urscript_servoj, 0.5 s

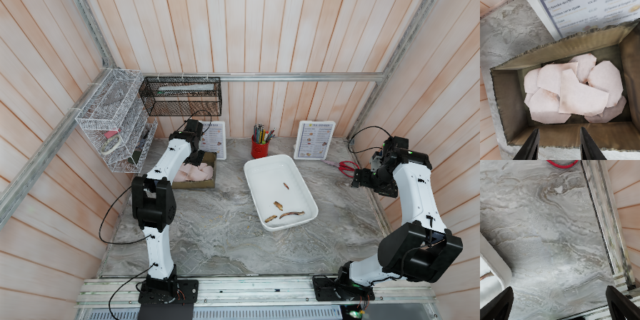R joints -21 87 85 -73 0 0, 294 -415 199, 24 -9 -97, -36 -93 0, 94. L joints -9 118 107 -58 -16 8, 482 270 144, 38 22 -90, -20 -93 -32, 40. Camera -110 52 879, 63 0 -78, -1 -100 -1
servoj([-0.3605, 1.5130, 1.4832, -1.2802, 0.0072, 0.0050]) # right
rq_move(1) # right
servoj([-0.1648, 2.0546, 1.8704, -1.0139, -0.2836, 0.1444]) # left
rq_move(147) # left

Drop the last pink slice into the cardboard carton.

rq_move(0) # right
servoj([-0.0147, 1.5472, 1.4471, -1.0247, 0.0330, 0.0504]) # left
rq_move(65) # left
